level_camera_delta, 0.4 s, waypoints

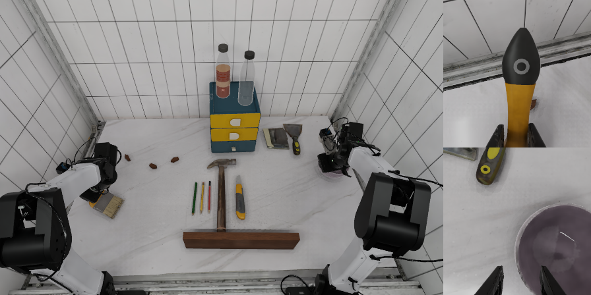R 388 716 523, 4 87 49, 97 -14 17, 36. L -466 720 409, -69 71 14, 21 2 98, 21. Camera 805, 0 77 64, 100 0 0

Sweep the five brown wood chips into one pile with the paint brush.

R500500500500500500501 L434492534505506505479
